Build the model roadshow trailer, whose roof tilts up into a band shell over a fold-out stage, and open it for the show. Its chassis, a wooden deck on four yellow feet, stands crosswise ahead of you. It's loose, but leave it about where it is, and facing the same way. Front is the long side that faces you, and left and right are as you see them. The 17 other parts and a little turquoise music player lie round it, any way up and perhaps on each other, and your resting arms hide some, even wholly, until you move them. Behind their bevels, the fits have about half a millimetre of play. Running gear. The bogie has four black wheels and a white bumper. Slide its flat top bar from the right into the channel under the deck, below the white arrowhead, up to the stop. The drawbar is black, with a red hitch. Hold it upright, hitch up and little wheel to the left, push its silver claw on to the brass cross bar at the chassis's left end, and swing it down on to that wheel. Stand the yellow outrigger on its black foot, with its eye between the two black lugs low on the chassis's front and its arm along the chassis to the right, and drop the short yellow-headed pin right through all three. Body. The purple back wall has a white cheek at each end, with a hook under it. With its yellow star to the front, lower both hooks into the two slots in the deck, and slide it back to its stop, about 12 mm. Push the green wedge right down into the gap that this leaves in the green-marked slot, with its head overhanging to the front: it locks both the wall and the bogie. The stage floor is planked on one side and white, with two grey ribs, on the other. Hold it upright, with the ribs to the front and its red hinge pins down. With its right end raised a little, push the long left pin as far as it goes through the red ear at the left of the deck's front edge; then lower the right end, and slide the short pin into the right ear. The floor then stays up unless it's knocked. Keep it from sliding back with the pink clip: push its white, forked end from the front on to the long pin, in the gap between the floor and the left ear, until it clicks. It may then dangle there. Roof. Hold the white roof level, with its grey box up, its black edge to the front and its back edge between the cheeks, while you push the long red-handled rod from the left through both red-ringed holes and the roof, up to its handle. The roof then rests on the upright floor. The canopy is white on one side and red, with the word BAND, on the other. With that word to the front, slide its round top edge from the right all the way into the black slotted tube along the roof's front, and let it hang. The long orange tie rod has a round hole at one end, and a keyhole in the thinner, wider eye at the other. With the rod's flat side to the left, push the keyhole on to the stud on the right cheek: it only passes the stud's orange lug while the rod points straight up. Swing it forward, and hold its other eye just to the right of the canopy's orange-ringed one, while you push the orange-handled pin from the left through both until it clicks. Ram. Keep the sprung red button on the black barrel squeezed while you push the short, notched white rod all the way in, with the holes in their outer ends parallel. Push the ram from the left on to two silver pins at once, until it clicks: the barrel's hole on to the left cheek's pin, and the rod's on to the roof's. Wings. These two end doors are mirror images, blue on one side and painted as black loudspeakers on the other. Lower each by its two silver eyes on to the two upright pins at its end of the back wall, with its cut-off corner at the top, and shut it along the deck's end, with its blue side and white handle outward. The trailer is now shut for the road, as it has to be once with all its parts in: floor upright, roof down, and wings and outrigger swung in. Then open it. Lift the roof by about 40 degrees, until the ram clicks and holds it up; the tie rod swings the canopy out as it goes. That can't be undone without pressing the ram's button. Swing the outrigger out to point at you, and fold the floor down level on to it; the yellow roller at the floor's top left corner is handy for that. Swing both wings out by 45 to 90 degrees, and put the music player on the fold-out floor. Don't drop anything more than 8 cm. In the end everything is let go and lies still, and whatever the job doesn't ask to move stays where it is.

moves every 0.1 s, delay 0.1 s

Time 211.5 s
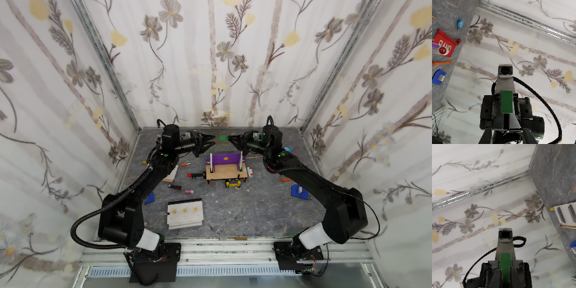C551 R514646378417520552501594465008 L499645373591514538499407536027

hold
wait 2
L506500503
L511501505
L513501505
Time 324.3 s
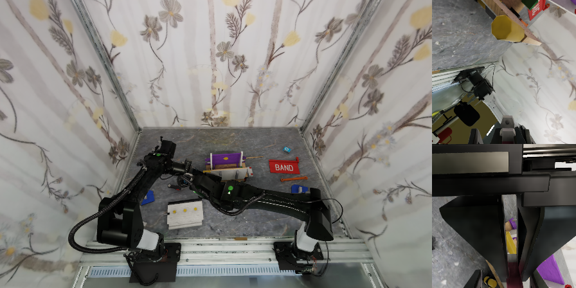C551 R488672341471561573534435568041 L489671343591541497532434569011

R500498499 L493512509502496507490
R500498499 L493511509502496507490
R500498500 L493511508502497507490
R500498500 L493512508502497507490
R500498499 L493512508502497507490
R500498499 L493511508502496507490
R500498500 L493512508502496507490
L493512508502497507490
R500498500 L493512508502497507490
R500498499 L493512508502497507490
R500497498 L493512508502496507490
R500496497 L493512508502497507490
R501493497499500499500 L493512508502497507490
R503491497499501497500 L493512508502497507490
R504490496498501496500 L493512508502496507490
R505494494498501495500 L493512508502496507490
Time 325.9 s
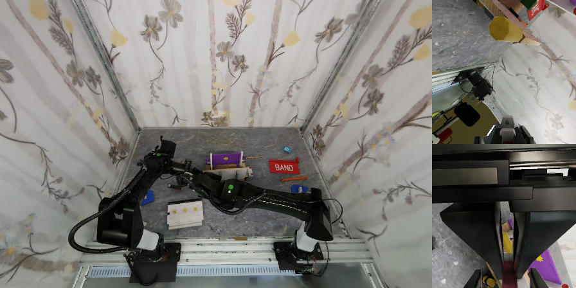C551 R488670341471562573534435568041 L489671343591541497532434568011

R507499494497502494500 L493511507502497506490
R507501494497502494500 L494511506501497506490
R506502495498502496500 L494510506501497506490
R506502496499502497500 L494510506501497506490
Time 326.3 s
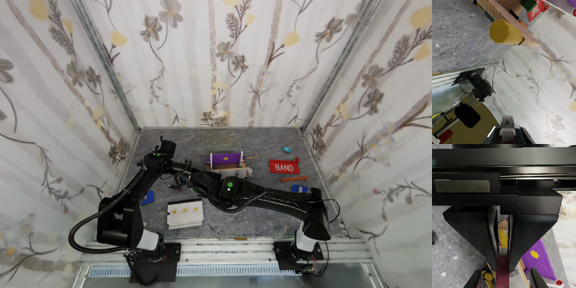C551 R488668340473564572531435570041 L488671343591541497532434568011

R505502497 L494510506501497506490
R504501498 L494510506501497506490
R503501498 L494510506501497506490
R503500498 L495509505501498505490
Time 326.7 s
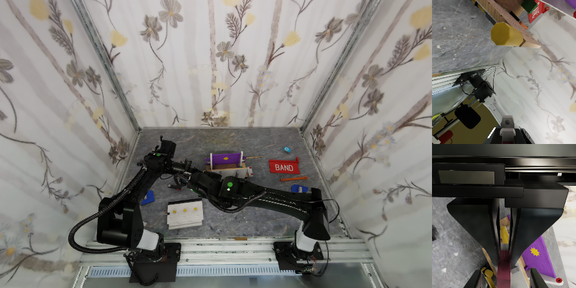C551 R489668339474565571530435570041 L488672343590543498532434568011

R502500498 L496507504501498503490
R502500498 L498505503
R502500499 L498504502
R502500499 L499503502
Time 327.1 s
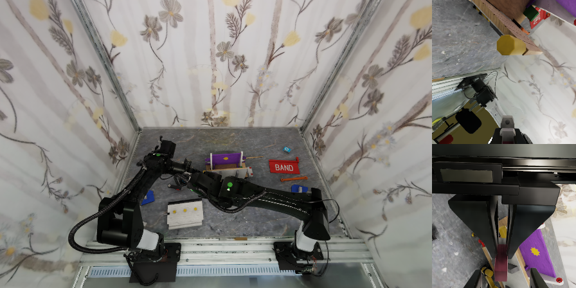C551 R489668339474565571530435570041 L487674344589545500533435568011

R502500499 L499502501
R502500499 L499502501
R502500499 L499502501
R502500499 L499502501
R502500499 L499502501
R502499500 L499502501
R502499500 L499502501
